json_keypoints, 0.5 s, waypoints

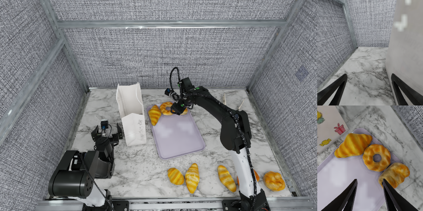R 502 -23 96, 32 38 -87, 83 -56 5, 55. L 356 333 134, 97 20 -14, 19 -98 -8, 93. Camera -111 75 880, 63 0 -78, -1 -100 0
{"right": {"points": [463.6, -69.2, 200.0, 470.5, -2.0, 93.9, 532.6, -44.2, 97.9]}, "left": {"points": [239.0, 309.4, 150.2, 366.1, 277.5, 129.4, 345.0, 388.3, 138.5]}}

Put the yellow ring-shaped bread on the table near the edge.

{"right": {"points": [470.7, -55.2, 196.9, 474.1, 10.7, 89.9, 538.2, -28.2, 94.3]}, "left": {"points": [239.0, 309.4, 150.3, 366.2, 277.5, 129.7, 345.0, 388.4, 138.7]}}
